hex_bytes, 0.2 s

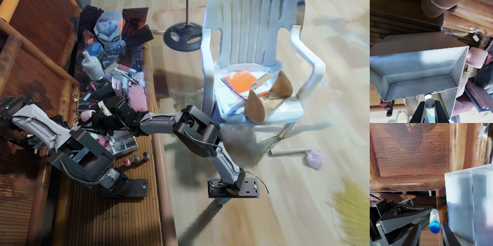R -382 663 362, -97 24 -6, 24 97 1, 27. L -440 670 329, 3 97 25, -40 -22 89, 13. Camera 856, 0 87 50, 100 0 0

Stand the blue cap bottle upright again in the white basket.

7E77E682E8027F87EEB21800800800800800800E3B
